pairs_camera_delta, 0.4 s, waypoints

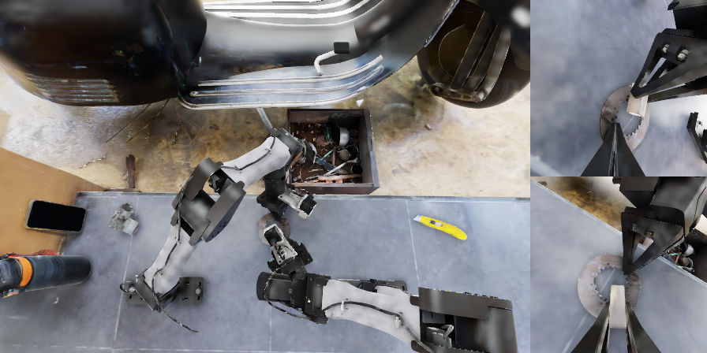R 48 177 732, -20 -46 86, 86 -51 -7, 18. L 38 117 758, 10 86 51, -56 47 -68, 0. Camera 775, -1 -30 -95

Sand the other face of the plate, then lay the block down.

R: position x=+3 y=+10 z=+3 rotation rx=-2.7 ry=-2.6 rz=-2.3 grip=-13 | L: position x=-2 y=-2 z=+16 rotation rx=+2.4 ry=-0.1 rz=+1.1
